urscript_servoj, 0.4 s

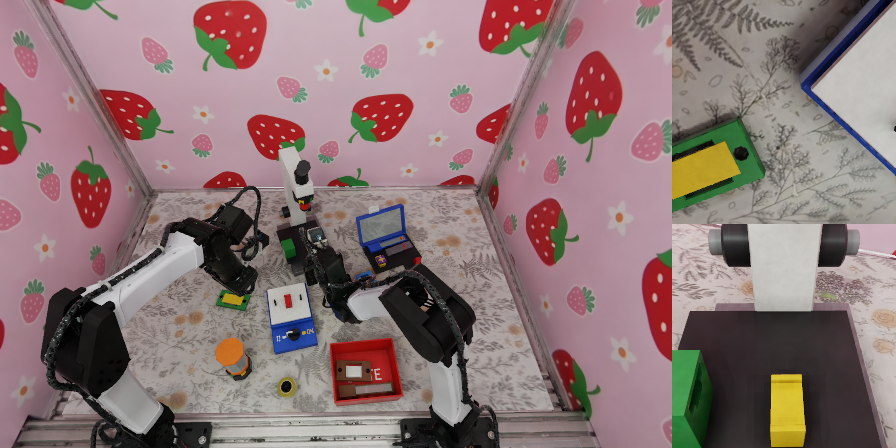R joints 41 112 53 36 20 7, 421 -15 93, 88 31 -37, 34 -94 2, 23. L joints -25 97 79 -63 2 10, 307 155 124, 14 -10 -98, -58 -81 0, 42. Camera -141 -67 884, 64 -1 -77, -2 -100 -1
servoj([0.7232, 1.9482, 0.9234, 0.6244, 0.3487, 0.1230]) # right
rq_move(192) # right
servoj([-0.4425, 1.6923, 1.3796, -1.0920, 0.0277, 0.1732]) # left
rq_move(142) # left

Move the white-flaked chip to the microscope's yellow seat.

servoj([0.7213, 1.9491, 0.9337, 0.6419, 0.3352, 0.1246]) # right
rq_move(207) # right
rq_move(143) # left
